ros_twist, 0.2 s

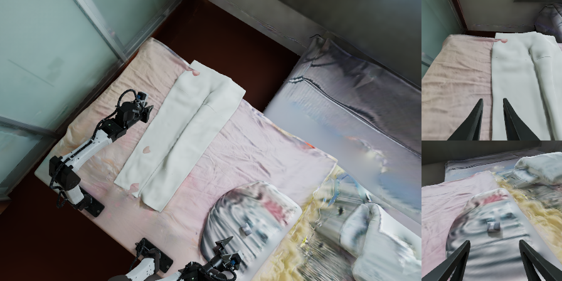R 307 -503 183, 79 -35 -50, -41 -91 -1, 79. L 595 224 161, 77 9 -63, 12 -99 0, 33. Camera 491 -248 1194, 13 11 -99, 58 -81 -1

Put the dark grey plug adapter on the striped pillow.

finished: true
